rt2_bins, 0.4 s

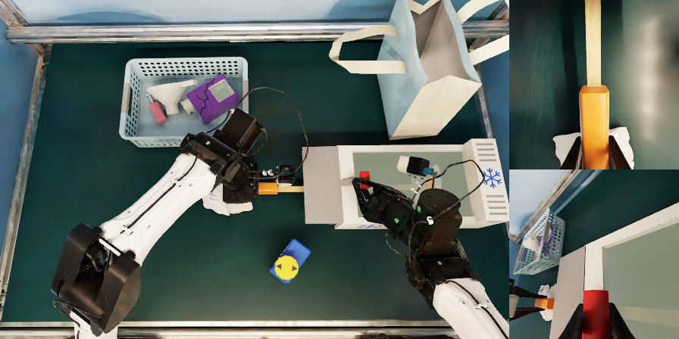R 342 -220 106, 74 45 -50, 0 -75 -67, 20. L 350 10 60, -2 -34 -94, -100 1 2, 22. Camera 150 -1 853, 29 1 -96, 0 -100 -1

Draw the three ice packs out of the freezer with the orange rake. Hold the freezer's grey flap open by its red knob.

0 128 128 128 128 128 128 255 130 107 129 127 127 128 255
